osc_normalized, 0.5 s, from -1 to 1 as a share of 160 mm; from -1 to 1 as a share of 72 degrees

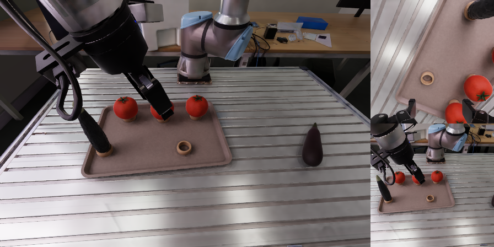R 431 -124 159, -20 31 -93, -86 -51 1, 71. Camera 690 -90 369, -69 6 -72, 6 100 3

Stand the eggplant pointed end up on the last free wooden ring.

[-0.025, 0.832, -0.188, -0.185, -0.131, 0.096, -0.60]
